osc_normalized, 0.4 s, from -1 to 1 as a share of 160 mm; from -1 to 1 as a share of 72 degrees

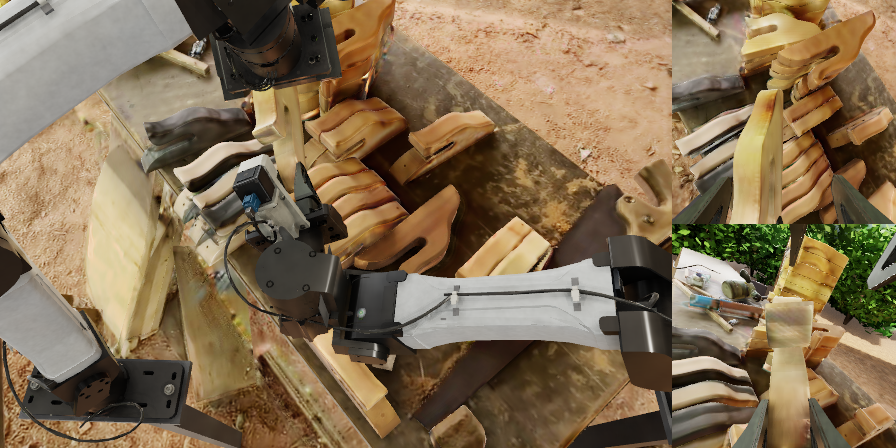R 228 171 173, 98 17 -2, 17 -92 36, 28. L 307 175 270, 56 1 -83, 18 -98 11, 74. Camera -97 95 657, 47 3 -88, 4 -100 -2

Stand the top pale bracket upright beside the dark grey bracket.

[0.000, 0.003, 0.000, 0.110, 0.018, -0.001, 1.00, 0.052, 0.044, -0.141, 0.058, 0.054, -0.003, -0.62]
